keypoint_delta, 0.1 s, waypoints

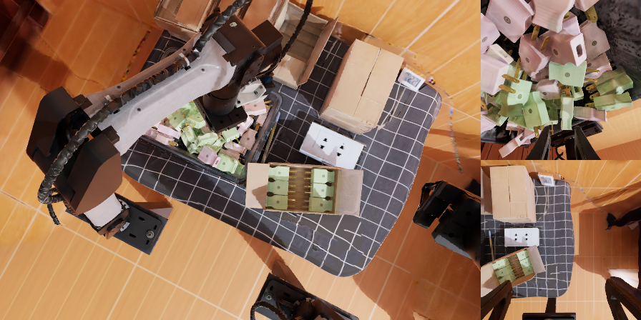R 297 478 -4, 20 88 42, 90 1 -44, 93. L -54 677 157, -18 96 -22, 49 -11 -86, 26. Camera 784, 0 99 12, 100 0 0

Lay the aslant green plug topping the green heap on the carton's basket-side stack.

L499503495499497489496500497
